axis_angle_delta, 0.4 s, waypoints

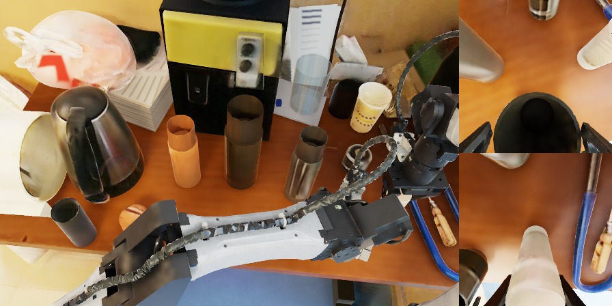R 277 -352 96, 1 0 -100, -1 -100 0, 46. L 225 -219 77, 53 -24 -81, -42 -91 -1, 93. Camera -84 -3 735, 59 -2 -81, -1 -100 1

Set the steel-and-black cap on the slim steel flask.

right position: 0.0 0.0 0.0; gripper: 0.0
left position: 0.1 -0.3 -1.5; rotation: 0.05 1.00 0.03 0.4; gripper: 8.8
